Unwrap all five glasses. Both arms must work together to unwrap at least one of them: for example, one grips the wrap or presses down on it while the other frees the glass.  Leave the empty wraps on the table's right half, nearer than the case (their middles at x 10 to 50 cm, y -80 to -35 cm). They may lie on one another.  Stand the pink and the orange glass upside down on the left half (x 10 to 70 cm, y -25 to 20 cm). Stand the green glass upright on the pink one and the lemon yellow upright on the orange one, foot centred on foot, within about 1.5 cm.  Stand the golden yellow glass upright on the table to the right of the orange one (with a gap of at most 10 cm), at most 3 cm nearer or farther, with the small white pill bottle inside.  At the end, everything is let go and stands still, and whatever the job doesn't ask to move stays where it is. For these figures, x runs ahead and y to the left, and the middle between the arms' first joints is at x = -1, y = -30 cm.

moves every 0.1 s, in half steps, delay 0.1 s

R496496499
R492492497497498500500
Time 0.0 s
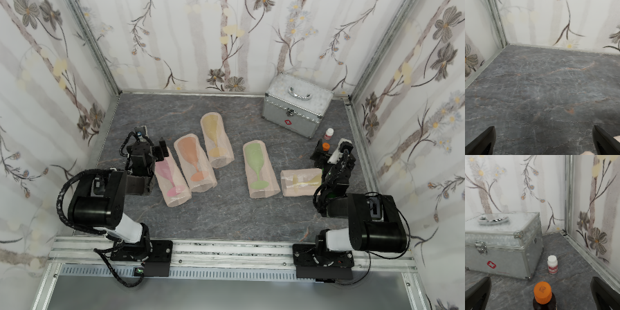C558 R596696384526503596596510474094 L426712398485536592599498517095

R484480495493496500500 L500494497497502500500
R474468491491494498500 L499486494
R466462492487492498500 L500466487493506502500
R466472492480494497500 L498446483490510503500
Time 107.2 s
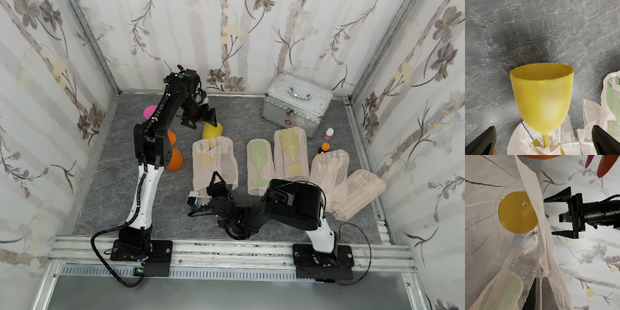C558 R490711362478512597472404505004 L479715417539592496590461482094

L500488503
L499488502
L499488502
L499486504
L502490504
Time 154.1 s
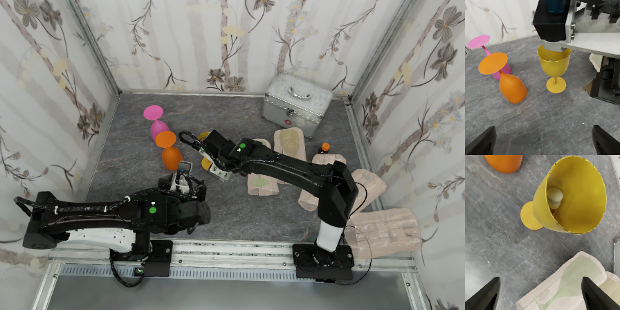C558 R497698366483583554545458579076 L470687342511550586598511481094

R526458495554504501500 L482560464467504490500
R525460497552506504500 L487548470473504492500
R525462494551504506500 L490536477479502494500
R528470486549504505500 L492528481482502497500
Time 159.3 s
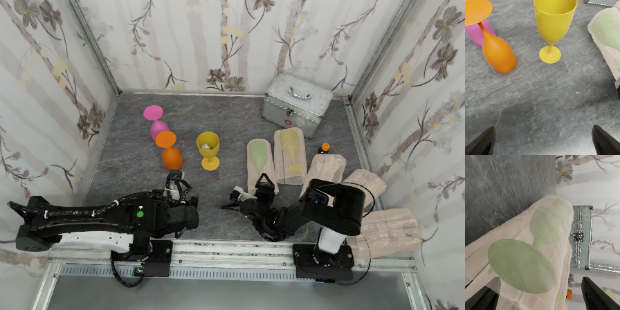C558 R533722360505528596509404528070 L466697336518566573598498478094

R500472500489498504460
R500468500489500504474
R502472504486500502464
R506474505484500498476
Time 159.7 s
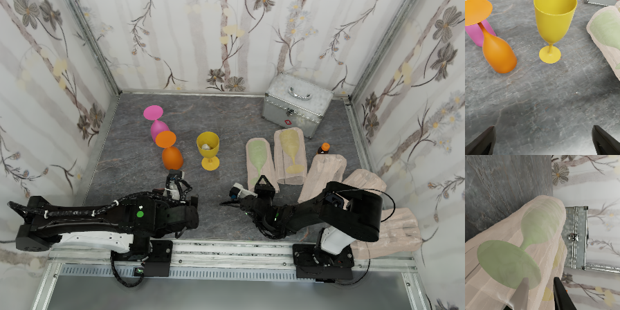C558 R532716360505529596512405528018 L466697336518566573598498478094

R507466520482500497490
R504492521471490485495
R506488535468490483500
R505474544468492486500
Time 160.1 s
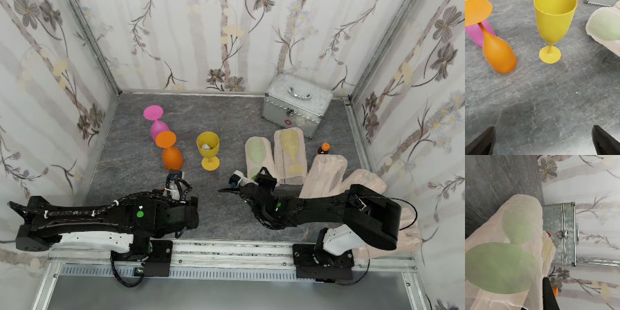C558 R533705365509530595518406528005 L466697336518566573598498478094

R502472544467490490500
R499472542466488495496
R499486527470488497497
R496496515476488499497
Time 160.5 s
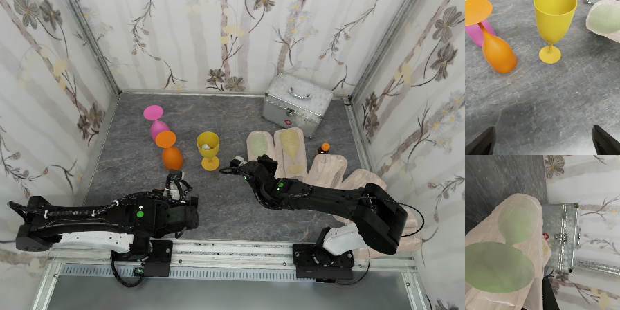C558 R534698373510541590515409540004 L466697336518566573598498478094

R496508502481488498514
R495510496486490499507
R495508496490492500500
R494500501495494504500
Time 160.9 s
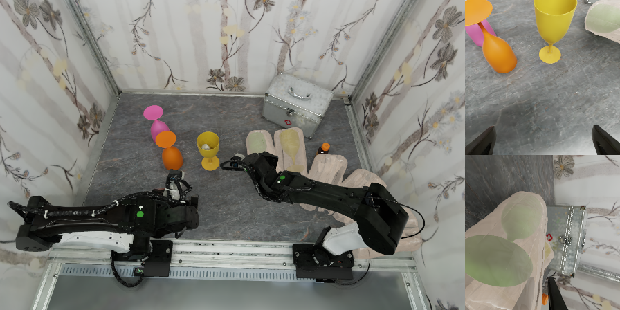C558 R534699374509548587511412547013 L466697336518566573598498478094

R493496502496494505500
R493496502498496506500
R495494504498496506500
R496494502
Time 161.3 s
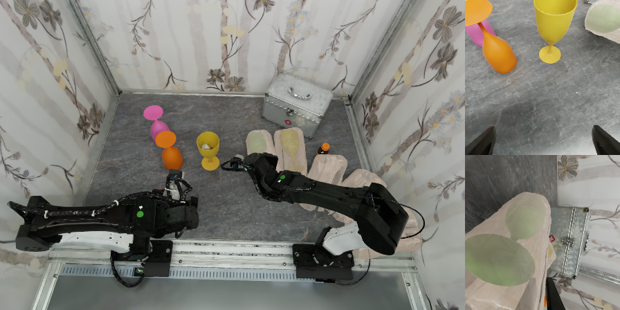C558 R533699374508550586511413549011 L466697336518566573598498478094

R497494500
R497494500502500501489
R499496502500500500489
R501492508493500500500
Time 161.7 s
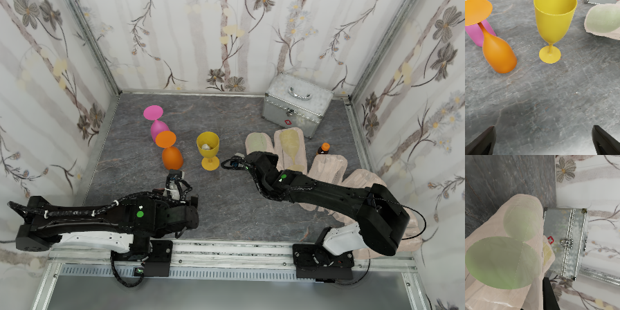C558 R533698375506549587512413548005 L466697336518566573598498478094

R505490514487500498500
R504474528478500499500
R503466535473500499496
R501470538467498497497
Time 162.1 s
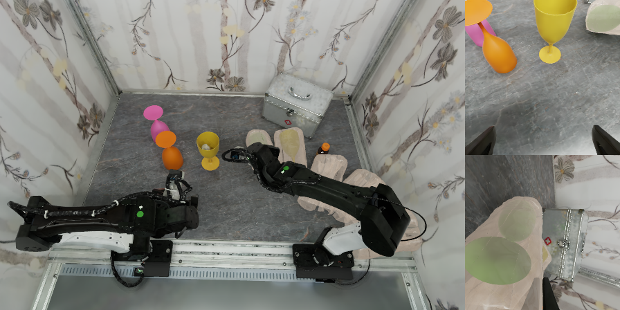C558 R533692378505553584515416552004 L466697336518566573598498478094

R502480534462496494497
R503494522463494492497
R504504511464494491497
R502510487472494491497
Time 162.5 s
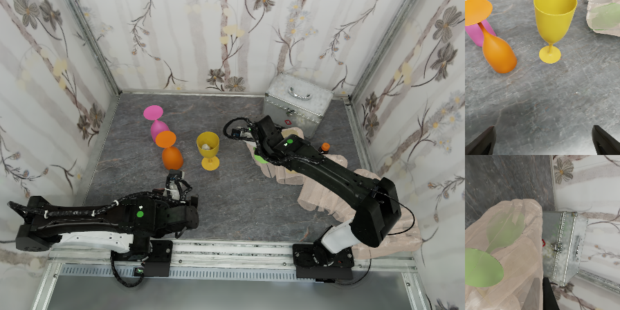C558 R533682386504563578517423561004 L466697336518566573598498478094

R500508470477496490497
R499500449484498491497
R500488437489500494497
R497482418494500495497
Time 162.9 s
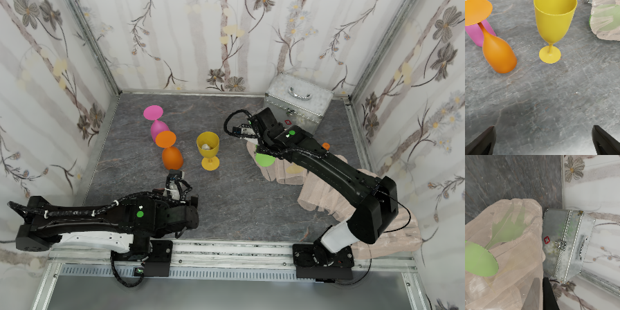C558 R533680383504570572514429569004 L466697336518566573598498478094

R503476410
R509482429
R513492430501508498497
R513502427501508496497
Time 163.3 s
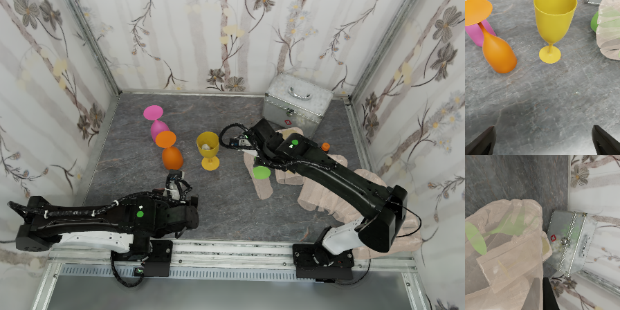C558 R531676370502571571512430570004 L466697336518566573598498478094

R511508423501506496497
R513512417500506493497
R518514416500508493497
R519514422500508493497
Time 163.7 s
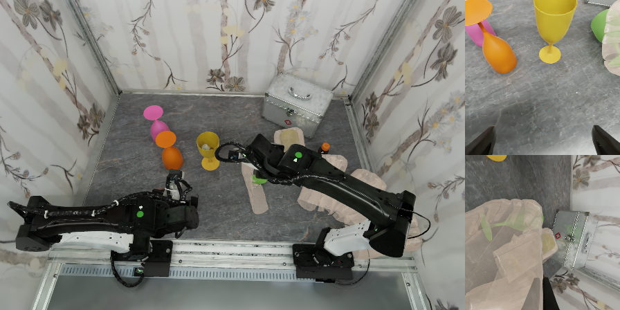C558 R530674358499570571511430570004 L466697336518566573598498478094

R522510421502508491497
R524506423502510491497
R523504430502508491497
R529480439503502492497
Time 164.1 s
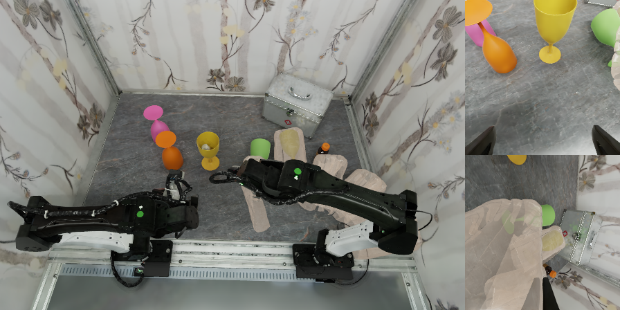C558 R529675344498571570509430571004 L466697336518566573598498478094

R532456444506494495497
R533446460506490495497
R535448474506488495497
R529470492506494492497
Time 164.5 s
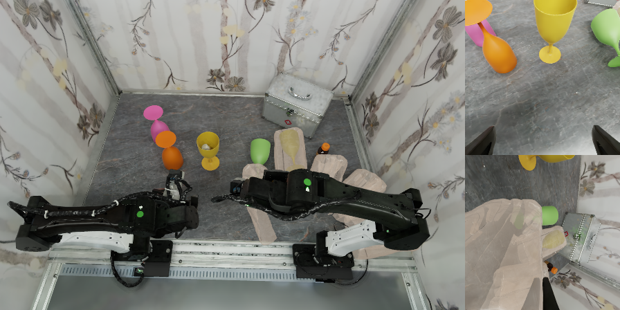C558 R531668335493572570506431572004 L466697336518566573598498478094

R521490498506498489497
R510502500504498488497
R506502502506500489497
R503502502506500489497
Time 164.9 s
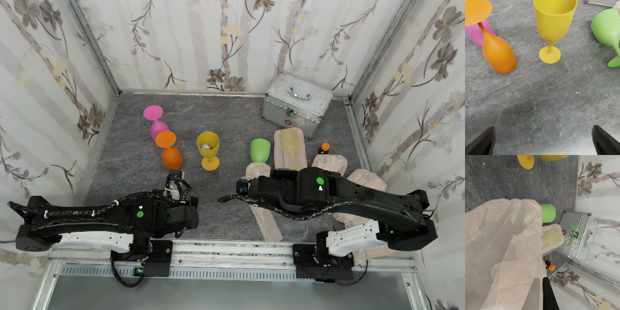C558 R534665334492571569505431572004 L466697336518566573598498478094

R503502502504500491497
R500502503505500494497
R500502503504500495497
hold
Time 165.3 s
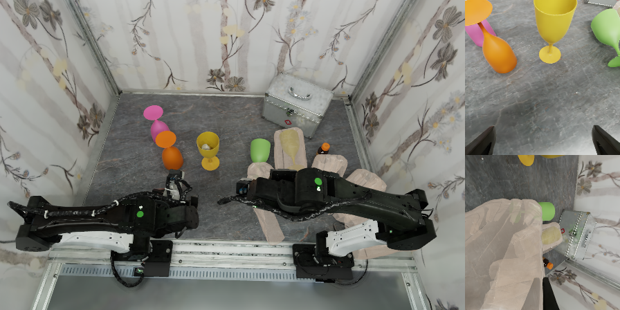C558 R534665334494571570503430571004 L466697336518566573598498478094

hold
hold
hold
hold
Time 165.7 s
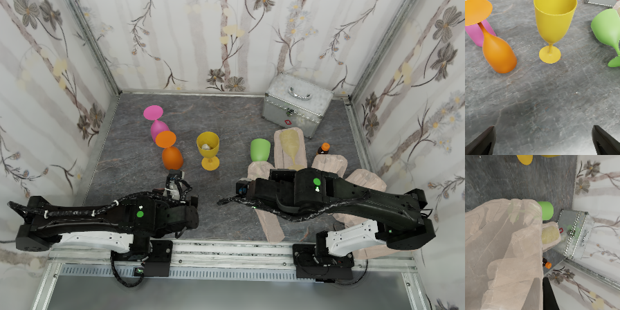C558 R534665335494570571502429570004 L466697336518566573598498478094

hold
R504492511
R509484524500496500497
R515466546499492502497
R517450560498488506497
R516436565497482510497
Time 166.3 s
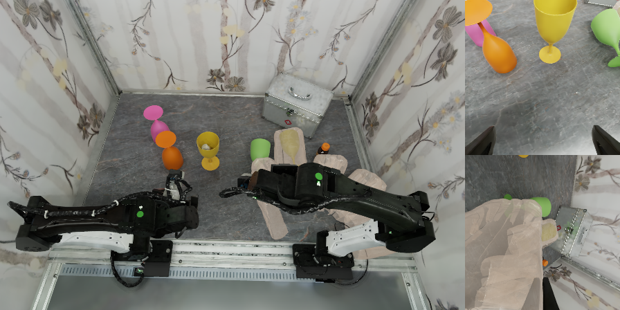C558 R537664339497570571500429570004 L466697336518566573598498478094

R503448545498480509497
R496450545497476508497
R495450549498474506497
R500440563498476509497
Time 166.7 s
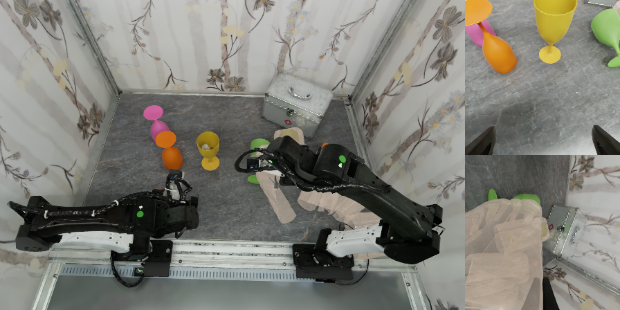C558 R541657349494571570499430571004 L466697336518566573598498478094

R493452550498476509497
R488454549500474507497 L509502502498500499466
R493452552501474506497 L516502505496500499466
R503442565502476507497 L522502507494500498482
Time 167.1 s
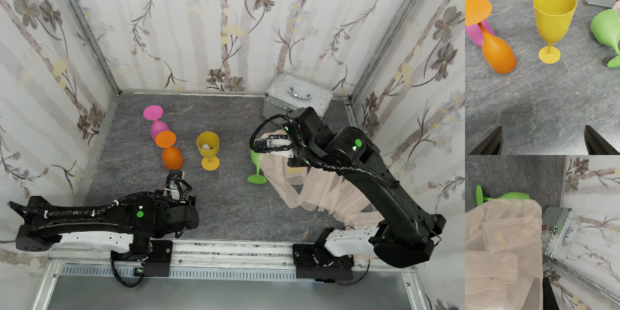C558 R545651356491572569497431572004 L466697336518566573598498478079

R499446552502478507497 L521502506493500500500
R510450540506482502497 L542504511484498498500
R526454532508488496497 L565504517475498496500
R535460527508494493497 L571506519474498495500
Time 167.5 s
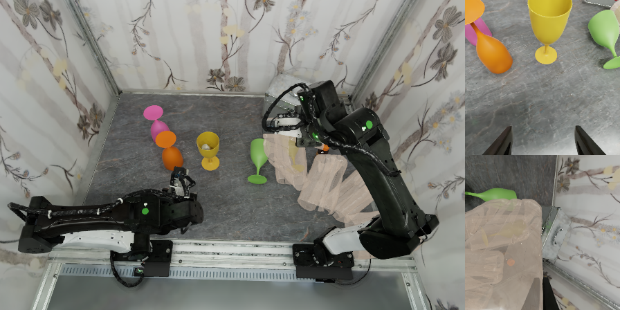C558 R549642367489571569494430571004 L471696338517568571598496480061

R552460524511502488497 L581512519470502493500
R559462522512508484497 L583516520467504490500
R567462521514512481497 L583512526467504487500
R569460522517514480497 L586516532467506487500
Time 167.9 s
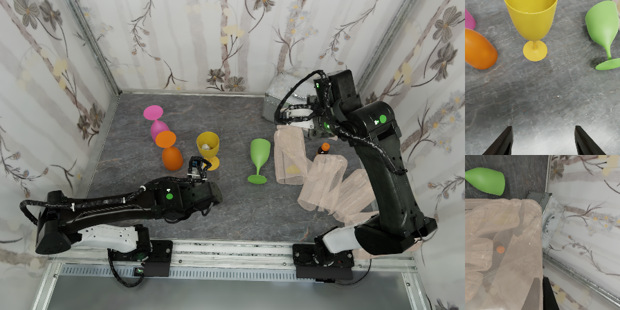C558 R558637371497568573492427568004 L482698342515577561598493484061

R570460520517514480497 L583522536464510488500
R571458522517516480497 L584526541464512488500
R548458516517510488497 L562520524473512489500
R549458515517510488497 L563520525474514488500
